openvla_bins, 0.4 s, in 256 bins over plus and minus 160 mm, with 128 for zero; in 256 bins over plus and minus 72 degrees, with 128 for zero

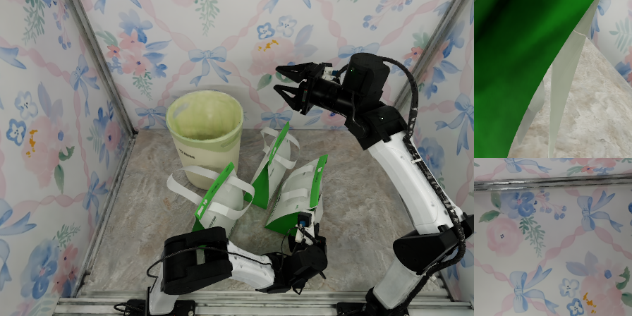R 103 -187 636, -82 -42 39, 0 68 74, 46. L 234 206 799, 49 -51 71, 85 8 -53, 0. Camera 899, 0 -64 -77

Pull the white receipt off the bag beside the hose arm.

128 128 128 128 128 128 127 128 128 127 128 128 128 0
